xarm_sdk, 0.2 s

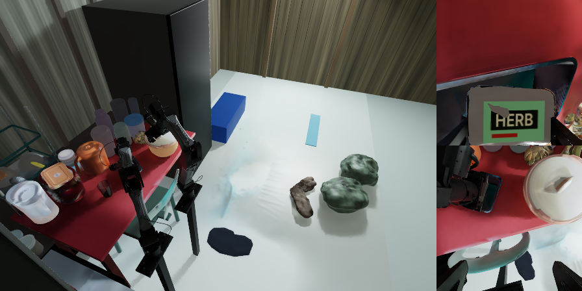R 229 -281 325, 50 -14 -86, -26 -97 1, 92. L 439 -220 64, 29 -26 -92, 77 -51 39, 81. Camera -483 551 1176, 28 -69 -66, -93 -37 0
right.set_servo_cartesian([229.3, -280.6, 324.8, 179.6, -31.1, -15.0])
right.set_gripper_position(850)
left.set_servo_cartesian([439.4, -220.1, 64.1, 157.3, 3.0, 55.5])
left.set_gripper_position(745)

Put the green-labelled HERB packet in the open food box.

right.set_servo_cartesian([229.3, -280.7, 324.9, 179.6, -31.2, -14.9])
left.set_servo_cartesian([438.7, -224.6, 48.7, 158.1, 4.1, 55.0])
left.set_gripper_position(694)
